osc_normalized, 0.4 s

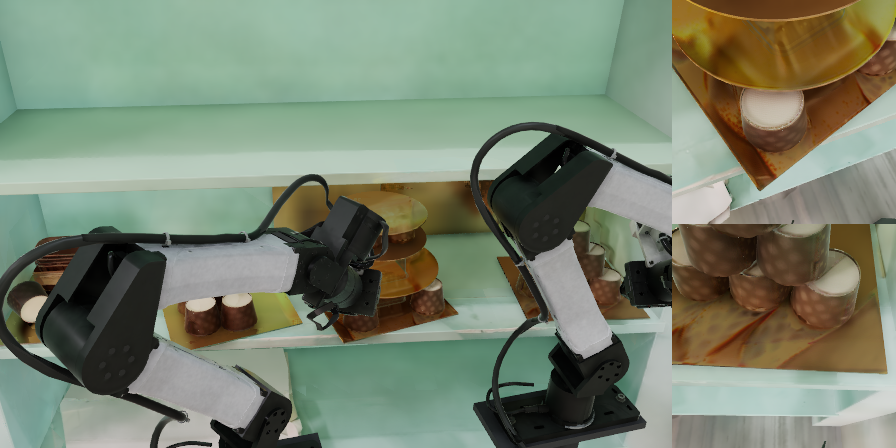R 115 -399 118, 74 -14 -66, -17 -99 2, 23. L 191 37 128, 65 -38 -66, -50 -86 0, 0. Camera -571 253 680, 85 -21 -48, -24 -97 0

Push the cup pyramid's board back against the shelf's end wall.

[0.098, 0.000, -0.210, -0.025, -0.110, 0.005, -0.32, 0.000, 0.000, 0.000, 0.000, 0.000, 0.000, 1.00]
